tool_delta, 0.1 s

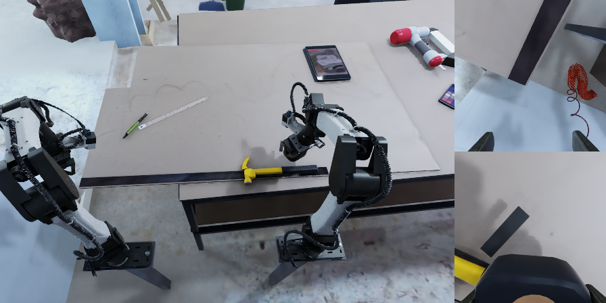R 254 806 531, -13 98 17, 86 3 52, 79. L -494 728 420, 1 100 -1, 50 -1 -87, 64. Camera 888, 1 84 54, 100 -1 0

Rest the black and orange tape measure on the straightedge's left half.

R510473500498502501490 L500500500500500500499
